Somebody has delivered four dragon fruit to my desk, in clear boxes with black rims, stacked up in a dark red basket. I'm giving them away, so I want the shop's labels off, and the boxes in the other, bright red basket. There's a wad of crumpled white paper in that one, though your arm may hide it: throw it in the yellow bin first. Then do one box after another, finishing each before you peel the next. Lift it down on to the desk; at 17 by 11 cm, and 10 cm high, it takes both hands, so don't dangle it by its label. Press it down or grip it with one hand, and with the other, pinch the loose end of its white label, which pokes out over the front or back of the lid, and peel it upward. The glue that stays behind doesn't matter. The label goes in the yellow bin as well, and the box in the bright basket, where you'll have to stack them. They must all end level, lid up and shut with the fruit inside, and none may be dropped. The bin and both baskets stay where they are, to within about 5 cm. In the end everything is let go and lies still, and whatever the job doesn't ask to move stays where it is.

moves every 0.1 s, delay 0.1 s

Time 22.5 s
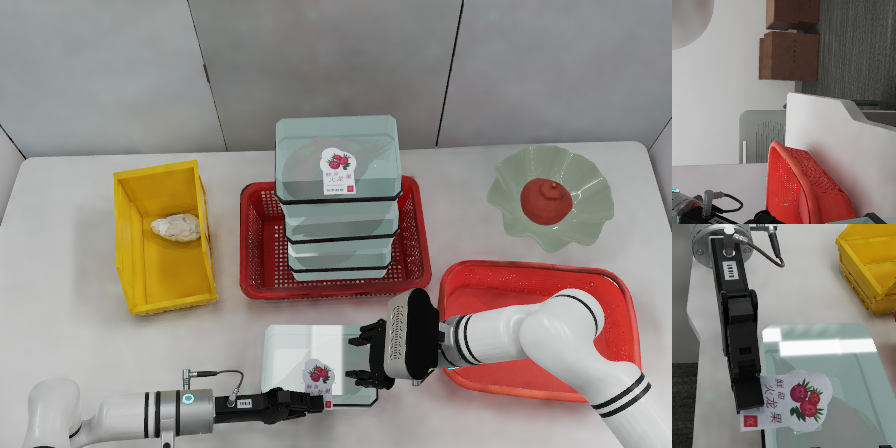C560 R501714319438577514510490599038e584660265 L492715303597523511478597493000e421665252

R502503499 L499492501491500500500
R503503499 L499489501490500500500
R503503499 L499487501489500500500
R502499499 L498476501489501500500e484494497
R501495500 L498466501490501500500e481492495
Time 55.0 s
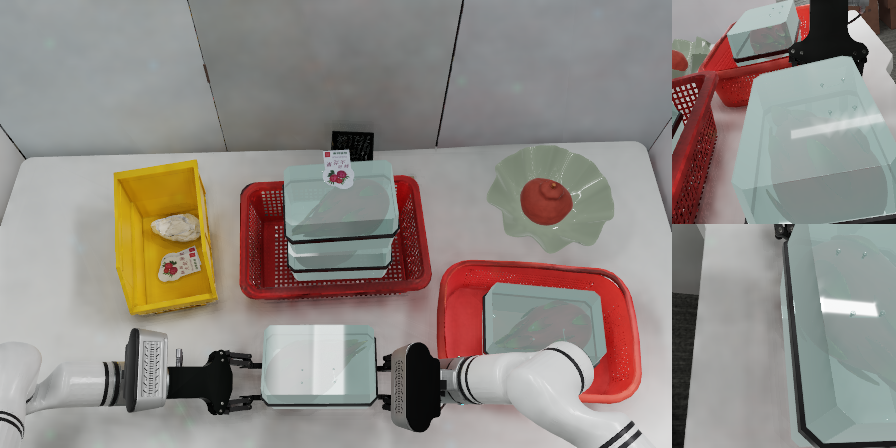C560 R512733316451585522503477597032e583662254 L468732316583553516504523403034e410660259

R491486500 L507489499
R496473502 L511476502
R500460505 L515463505
R512453510501500503500 L527455511502502499500
R522451512501500503500 L536454514
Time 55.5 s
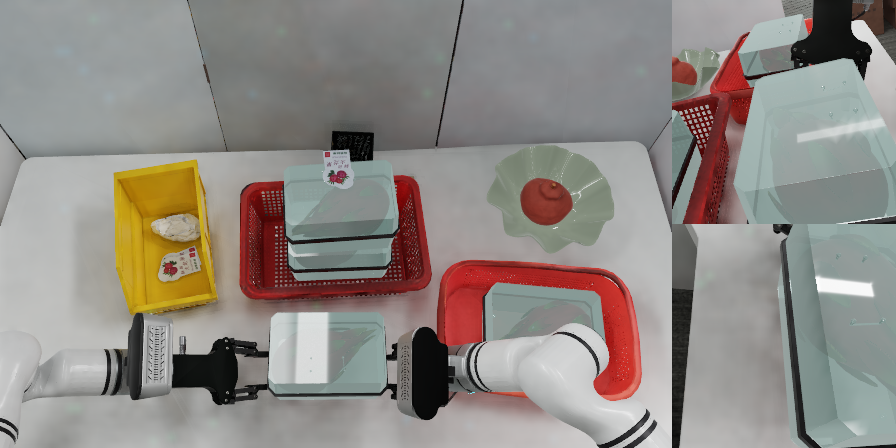C560 R515725317454586523504476597032e584661257 L471723318582555517505523403034e408660254

R532454513 L546456515501503500500
R536458511500499502500 L551460515501503502500
R543467508500500502500 L558466513502504503500
R547473506500501502500 L561472511502504504500
R551479503499503502500 L565476508502504505500
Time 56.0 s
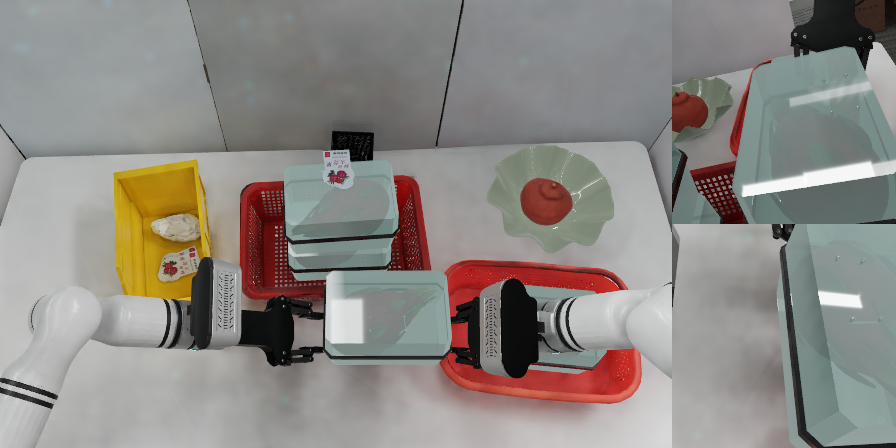C560 R538704324454585525507475597032e600649259 L494704325579560515502522403034e412660263

R552480504499503502500 L566476509502504506500
R553484503499503502500 L567479508502504505500
R553486504 L567481508503504505500
R553493503499502501500 L568489507502503505500
R554497505e506491500 L569494508502503504500e544479542
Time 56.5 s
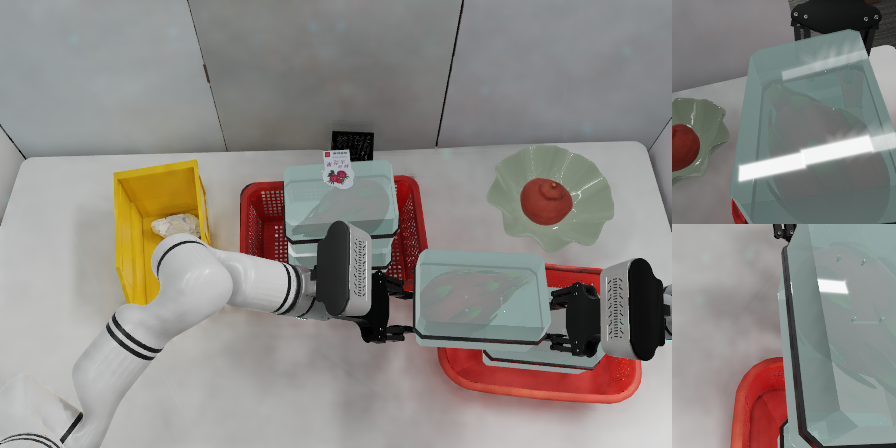C560 R564697326454585527511476596033e610639253 L521698329572568514498523403034e427659281

R551503505e503494506 L566500506501502503500e541476536
R545506507500501503500 L560501508502502503500
R532504506 L546501505
R520501505 L535498502501501500500
R505497504 L519497502e510488510
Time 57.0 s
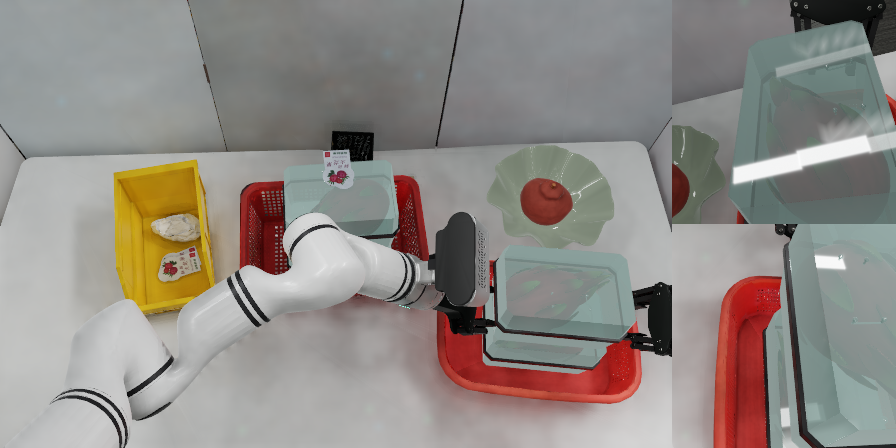C560 R593700327455585527514476596033e612634255 L549700333565574514494523403034e448649296

R497495502 L511494500e501491508
R492495502 L506493500
R492495502 L506494500
R492495502 L506494499
R492495502 L506494499
R492495502 L506494500
R492495502 L506494500
R493495502 L506494499
R493495502 L506494499
R492495501 L506494499
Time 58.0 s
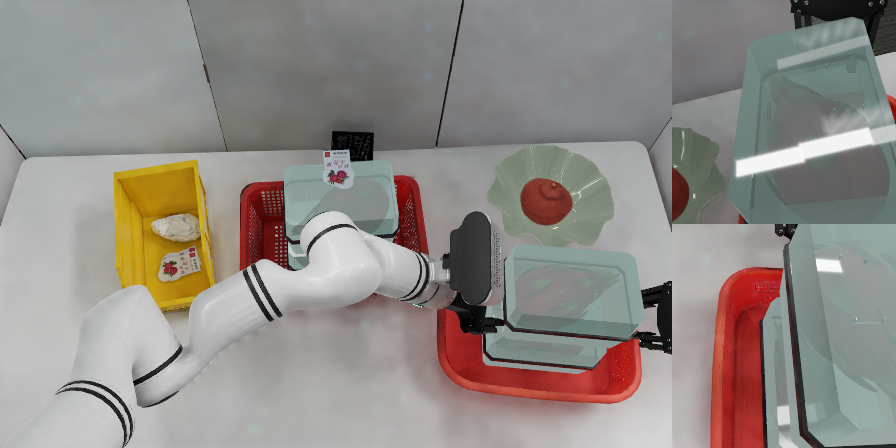C560 R595701328455585527514476596033e612634257 L552701333565575514494523403034e451646298

R492496501 L506495499
R493496501 L506495499
R493496501 L506495499
R493496501 L506495499
R493496501 L506495499
R493496501 L506495499
R493496501 L506495499
R492505501 L505504499
R491514501 L505512499
R492517500 L504515497
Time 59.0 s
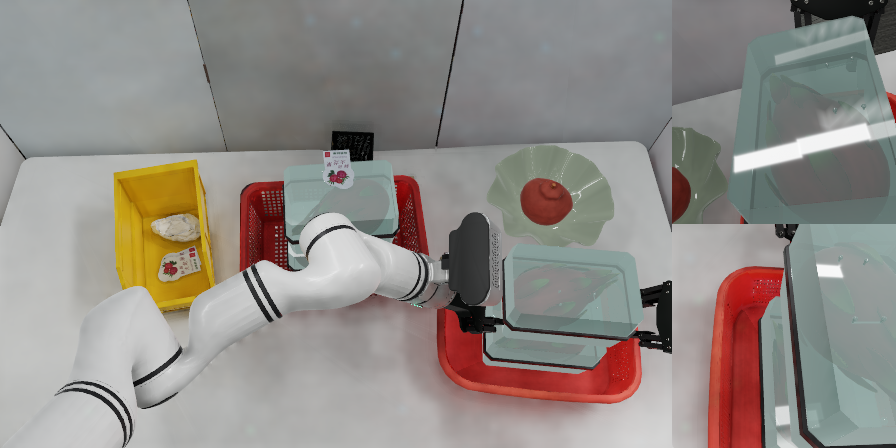C560 R595702328455585528514476596033e612634257 L551703333565575514494524403034e450647297

R493514501 L505511498e495496505
R500509501 L499507499e489492508
R505506501 L491503503
R510501500 L486499504
R514498498 L482500503
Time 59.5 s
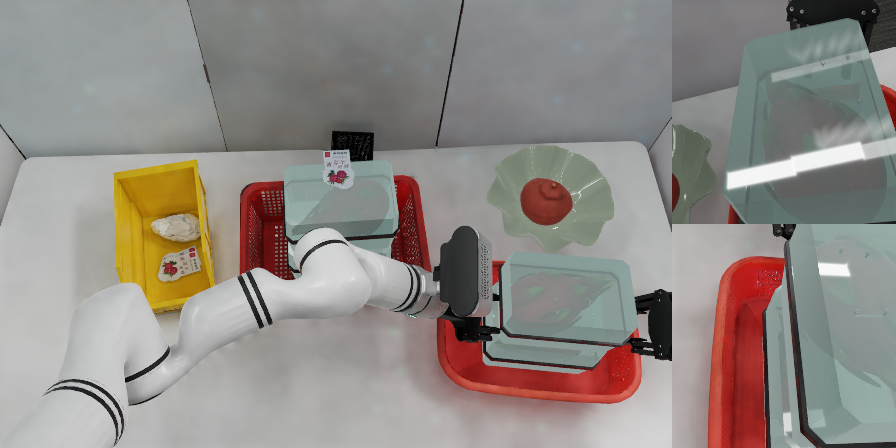C560 R595708328453584528513476596033e610636259 L551707332567573513494524403034e447646298

R515487500 L477497501e477492507
R516478502 L471496501e471491507
R518465507501499499500 L456492506501498501500
R520457508501498498500 L443491505501497502500
R511455513501497498500 L433494505500496502500
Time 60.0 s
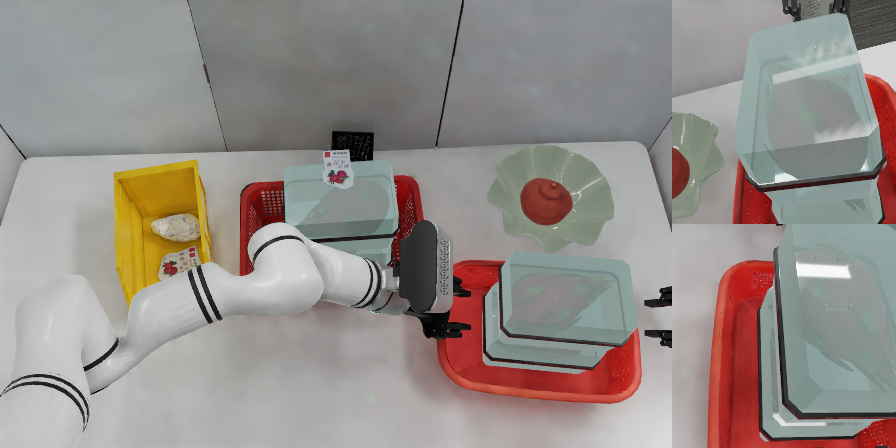C560 R601700328452584527513476596033e613631262 L541703332568572514494524403034e435645300

R503458515501497499500 L430494507500495502500
R488464519502497499500 L428495509500495502500
R477470521502498499500 L429495510500496502500
R462480524502496499500 L430496512499495502500e460492473
R453487527502496499500 L432495512499495501500e466493472
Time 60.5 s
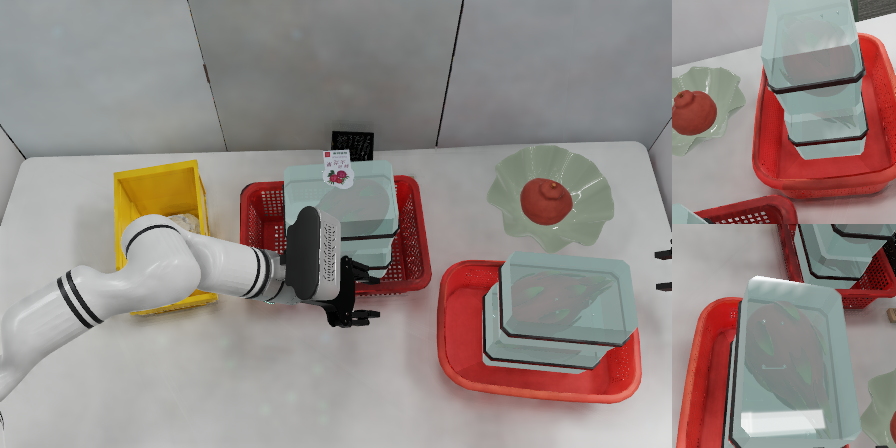C560 R599681336452583527509474596033e615621269 L509698335567573517498525403034e409641292

R446496528502496500500 L440498511499495501500
R444501528502496500500 L444499514499495501500
R443507527501497499500e479518527 L452499517499496501500
R442509527502497499500e475518528 L457499519499496501500
R441514525502497500500 L464499521499497501500
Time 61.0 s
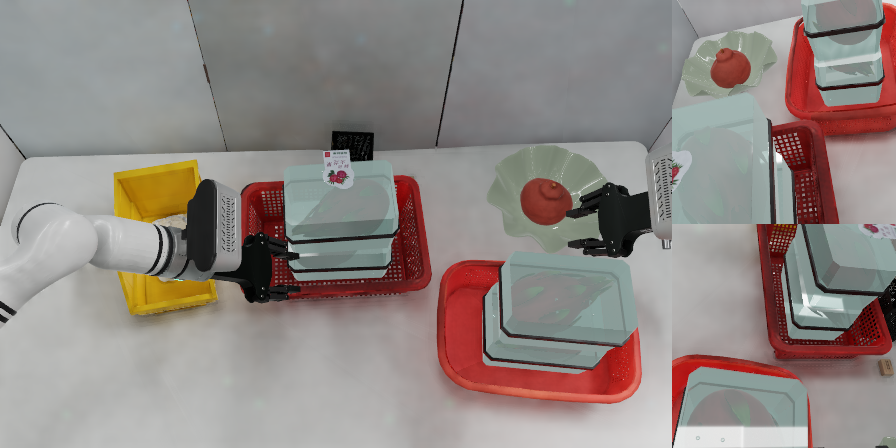C560 R570679352451583526503472596033e607627281 L480695344565573522505525403034e396637283

R442517524502497500500 L467500522499497501500
R442520522502497500500 L473500525499497501500
R442522520 L477500527499497501500
R448522516 L483500526
R454522514501498500500 L488501524500499500500
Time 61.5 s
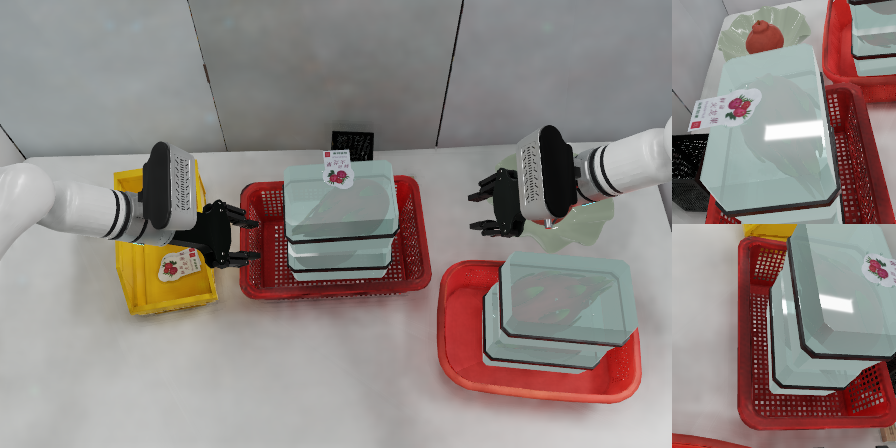C560 R541689363450583525499470595033e594634293 L466695357563574524509524403034e397634286

R468517510 L494501516
R478512507 L497501511
R491506505 L499501504
R498502502
R502500502
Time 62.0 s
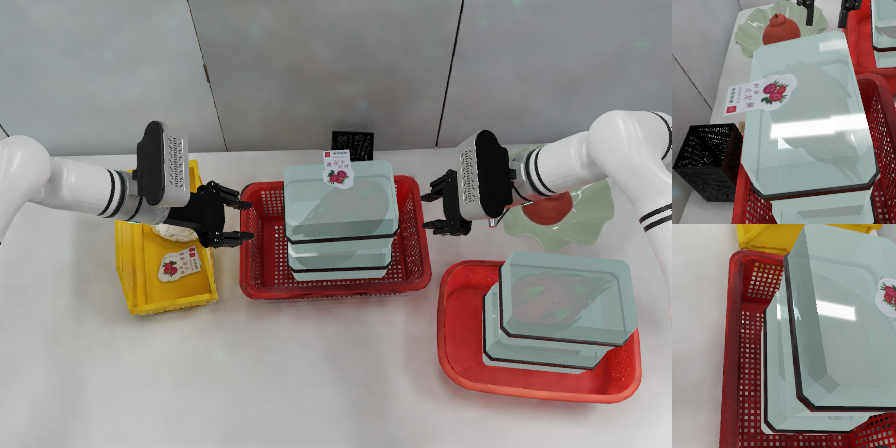C560 R528695367449582525497470595033e586637297 L464696364563573525510524404034e400632291

R502501502
R503501502
R503501502
R502500501
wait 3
R493509504497499500500 L508509504
R487519507494499499500 L516518507500499500500
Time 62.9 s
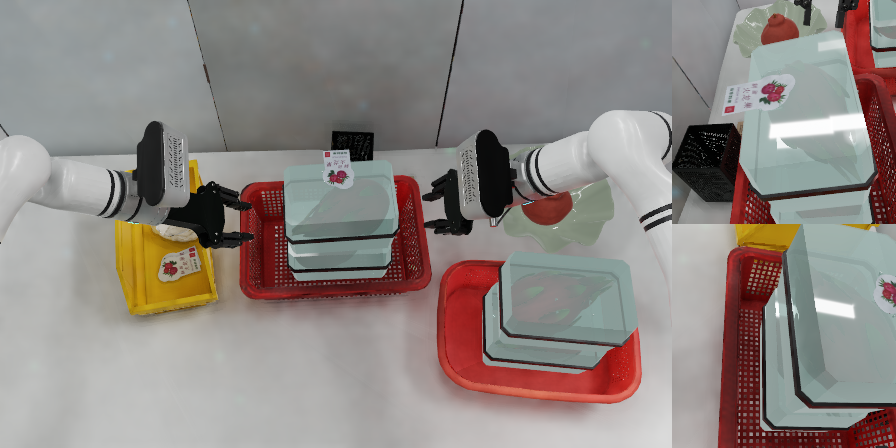C560 R529695367449583525498470595033e586637297 L464696364563574525510524403034e400632291

R478524507495499500500 L524524508
R476525506497498500500 L525526508
R481519502 L521518506
R483509500 L517509503
R489499499 L510499502
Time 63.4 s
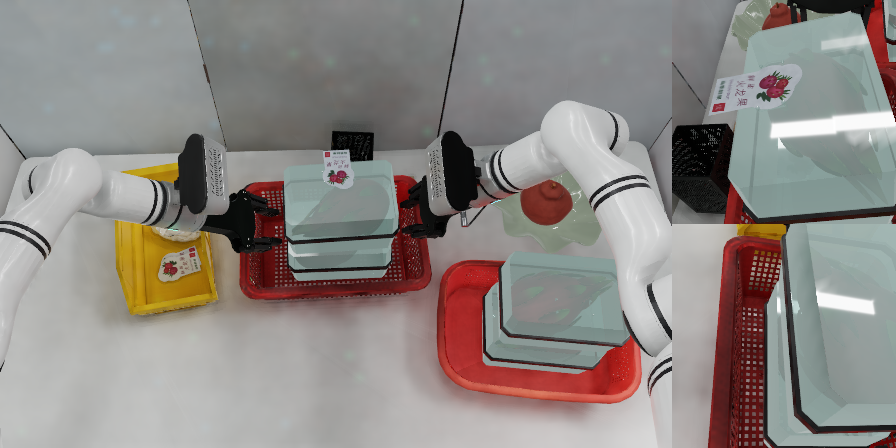C560 R521706371450584519496476597033e574635304 L474706368563573525511524404034e408637295

R494494498 L505494500
R494489498 L506489500
R492488497 L508487500
R492479490 L507479492
R492471483 L506470484
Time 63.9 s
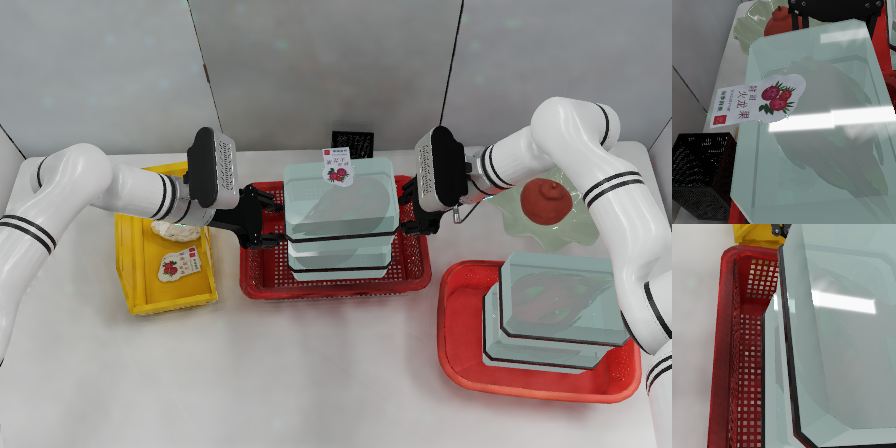C560 R520703371452585519497476597033e575635304 L476703367562575525512523403034e407636294

R491476464500498503500 L505475465501501496500
R490485448500497503500 L504484448501500495500
R490495439499496503500 L503494438501499493500
R490499441500495503500 L504497438502499491500e480521437
R490508443500494503500e509527467 L504507439501499489500e491527429
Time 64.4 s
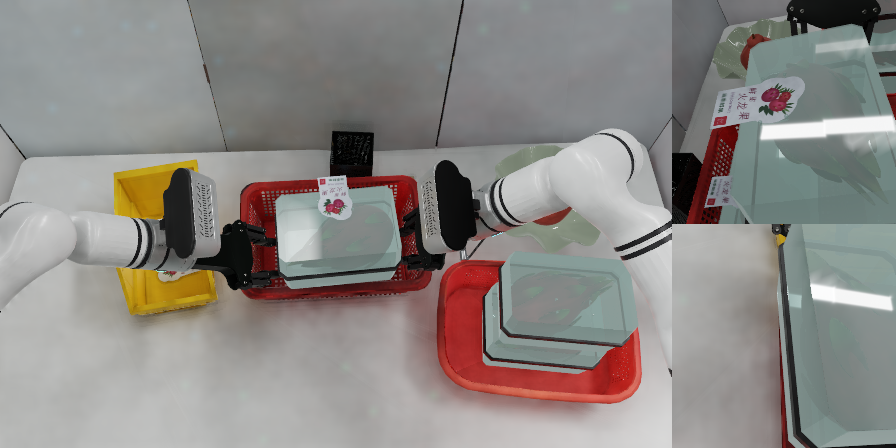C560 R519696353452586519495476597033e585641295 L475695349564572527513525404034e394637280

R490515444499494502500e504528465 L505515440502498487500
R489525448498495502500 L505524444501497486500
R489531453499494502500 L505530448500496486500
R487540462499495503500 L504539458499496489500
R486547470499497503500 L502546466499496492500
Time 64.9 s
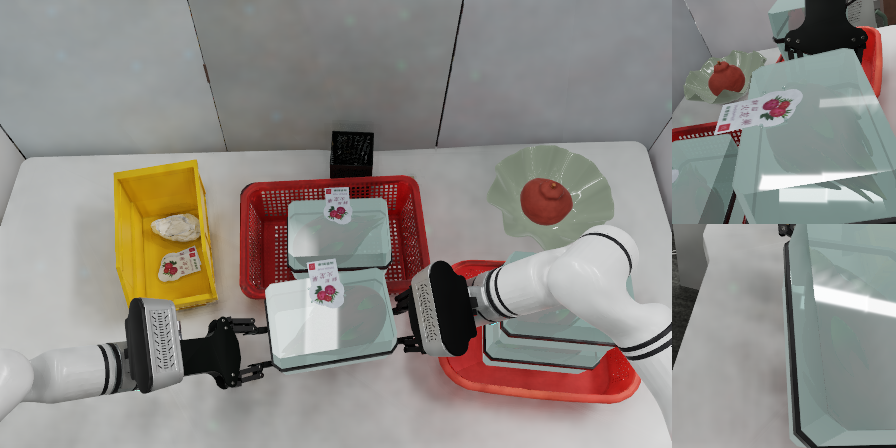C560 R516708326450586513484476596033e587654276 L473708319575557532520526406034e396649243

R486546478499498503500 L503544476499497495500
R487542482499498503500 L504540481498497496500
R489530490 L506527490499498497500
R491519494 L507517496499499497500
R493512498 L506510500
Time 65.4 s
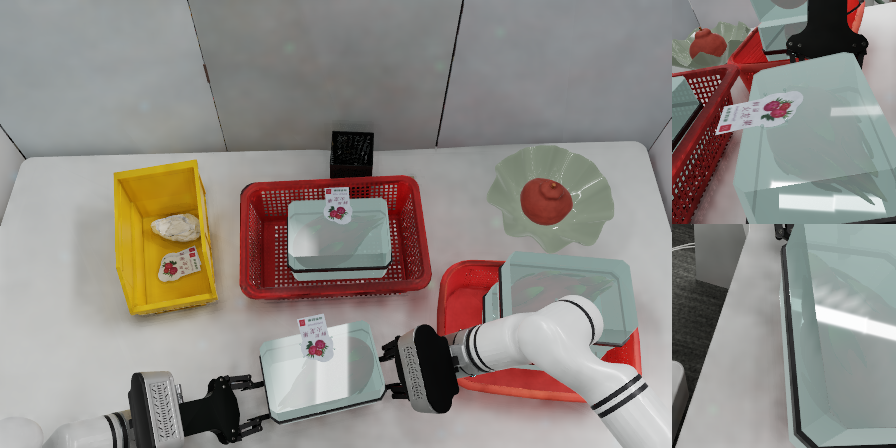C560 R513729318449585511481476595033e584660264 L470729309576555534525524406034e406656234

R495511498 L504509500
R501507500 L498505499
R507505501 L491503498
R512499502 L487500497
R514495502 L485497496
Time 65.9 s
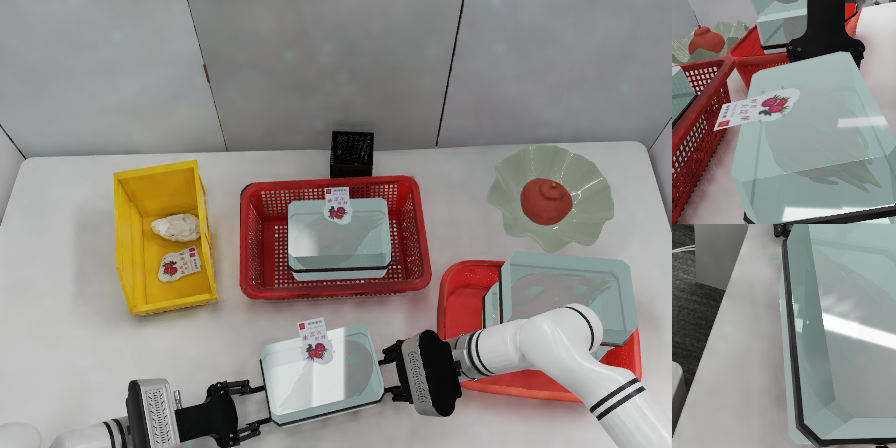C560 R514734318447584511481476595033e584660263 L469733308577553534525524406034e408658236

R512485501499501500500 L488492499505503501500
R511478502498502500500 L489489503509506502500
R510470504498503502500 L492484509515510502500
R511465505498503502500 L492480514521514503500
R508468504497503502500 L495480516523516504500
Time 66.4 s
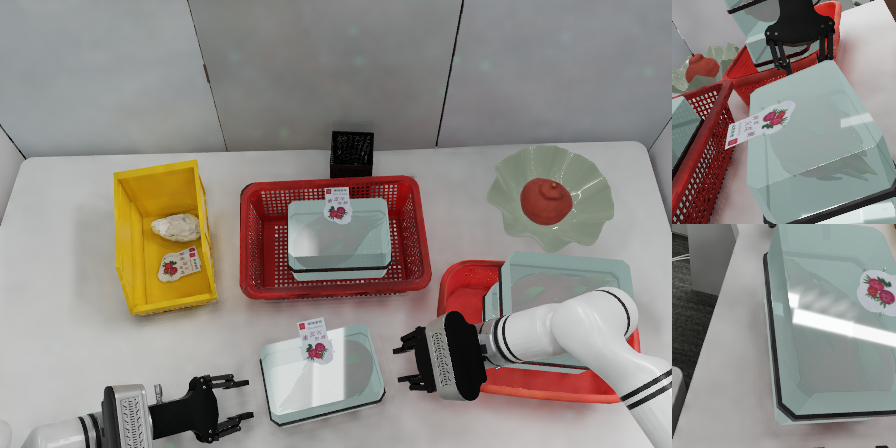C560 R520723320446583511486478596033e589657264 L463728310580549534514541410034e405656239

R504472504497503502500 L496480517523516504500
R499477503497504503500 L498481517524516504495
R495480502497504503500 L499481518524516504495
R490485500496504503500 L502482518524517504495
R485488500497504503500 L503482519525517504500
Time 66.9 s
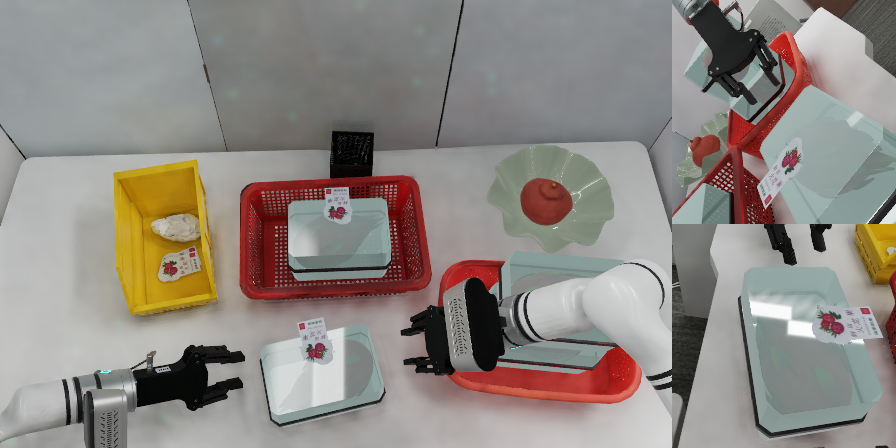C560 R520711322443581511495483598033e592655267 L462719318587540529486576436030e403656251

R478493499497504503500 L506483519524516504500
R474496498497503503500 L509484520524516504500
R468501496497503503500 L512486519522515503500
R465504496498503503500 L514487518520514503500
R470505496498502503500 L514490514514510502500
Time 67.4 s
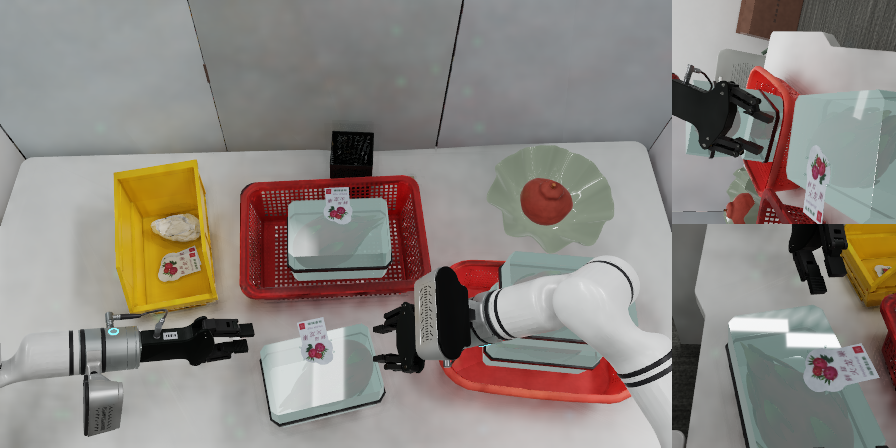C560 R509709322440579511503488599033e587657270 L466711327592535520469593481029e404654267

R476504497 L512493510509507502500
R488503498 L506497504504503501500
R494500499 L502499501
hold
hold
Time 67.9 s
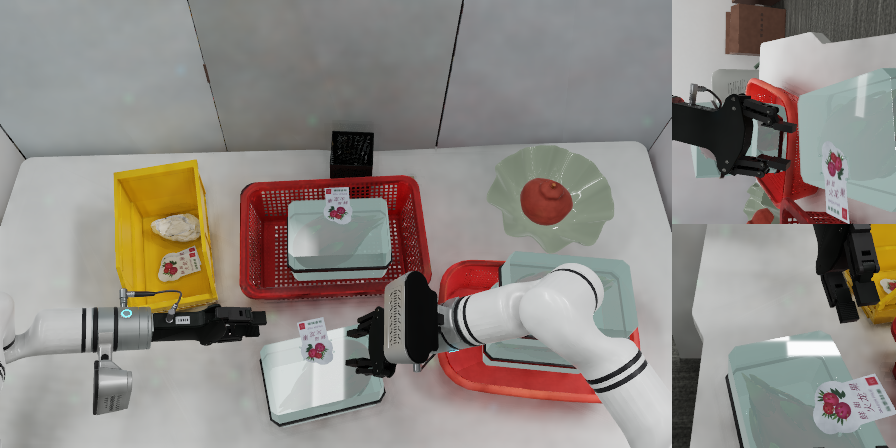C560 R501710321438578511505490599033e582660270 L470709330592534516466594494029e406653273

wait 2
R500503500 L509504502
R500506500 L519507503
R501508499 L527509504
R501509498 L530511505
R501508498 L529511505
R501506499 L527511504
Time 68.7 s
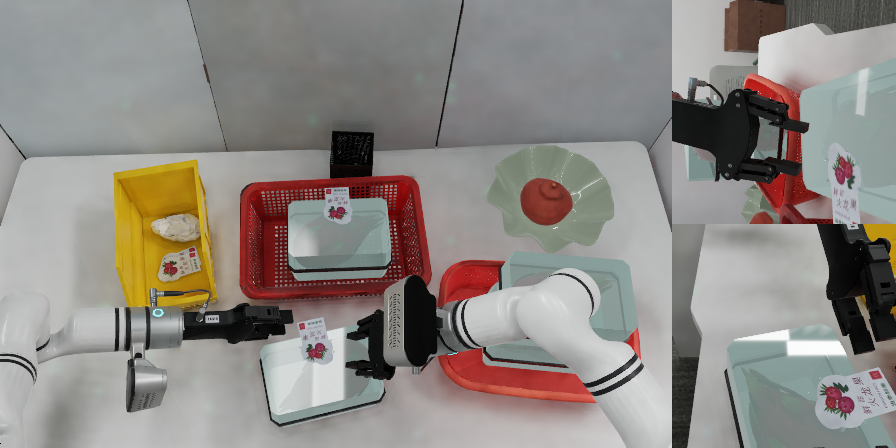C560 R501713321438578511505490599033e581660269 L480713332592534517466594494029e411656274

R502505500e505497501 L521509503
R502504499e506497501 L518507502
R503503500 L509504501500500500472
R502503500 L504502499500500500472
R502503499 L500501499500500500484
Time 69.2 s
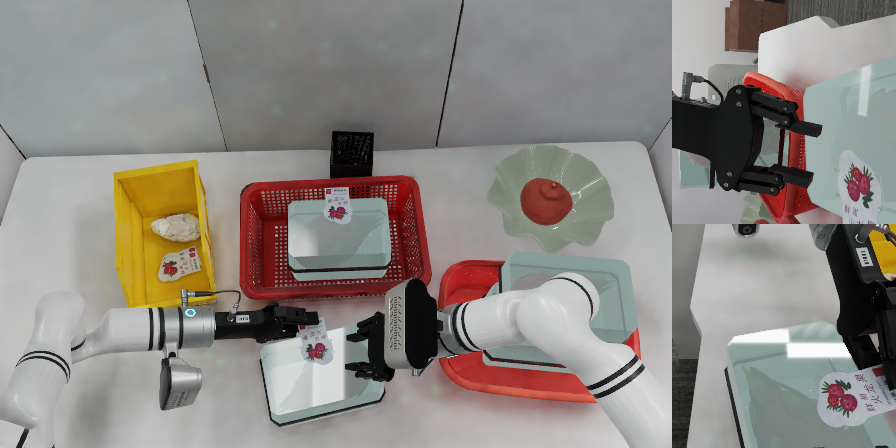C560 R501715321437577511505490599033e582660269 L488716333593534517467594494010e416658276

R503503499 L500500499
R503503499 L499501499
R503503499 L499502499
R502502499 L498499499504500502500
R502502499 L499495498508500503500
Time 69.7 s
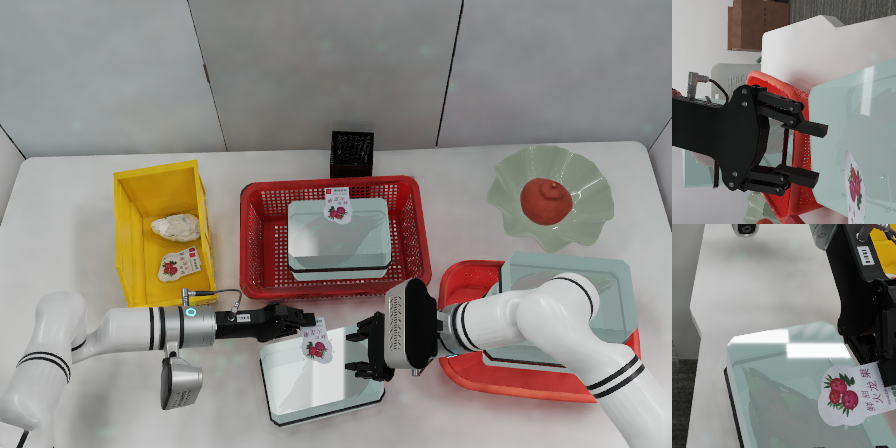C560 R501715321437577511505489599033e582660269 L489715333593533517467594495000e416658275

R502502499 L498493498509500503500
R502502499 L498493498509500503500
R502502499 L498491498510500504500
R503502499 L499488497511500504500
R502499499e504496504 L499476497511500503500
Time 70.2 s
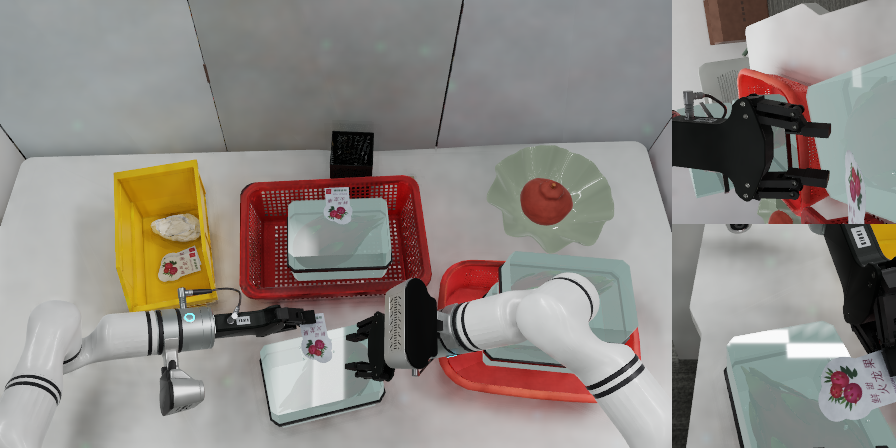C560 R501715321437577511505489599033e583660269 L489710333591534523463592512000e413660265

R501495499 L499467497511500503500
R500490500 L498472498507500503500
R497485501 L497483498
R497489501 L498493499
R498495500
